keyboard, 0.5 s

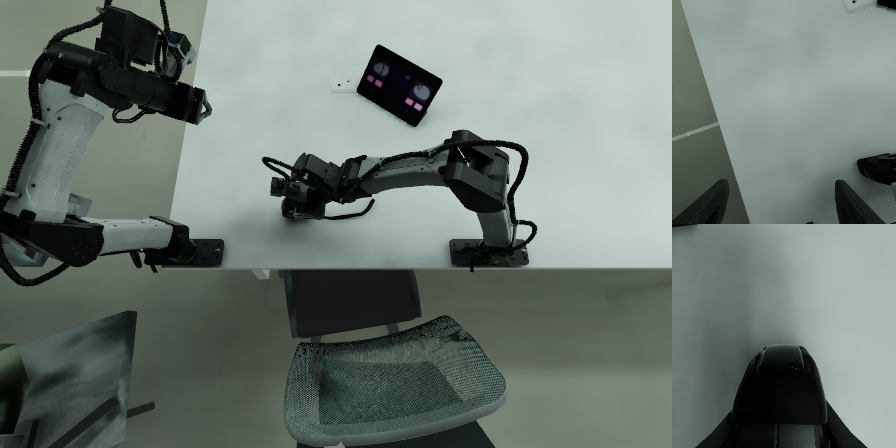R -102 810 323, -58 81 3, 9 2 100, 43. L -307 572 459, 16 87 46, 94 0 -34, 76. Camera 856, 0 95 32, 100 0 0

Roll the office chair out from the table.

R> d2 f11 z40 L> x1
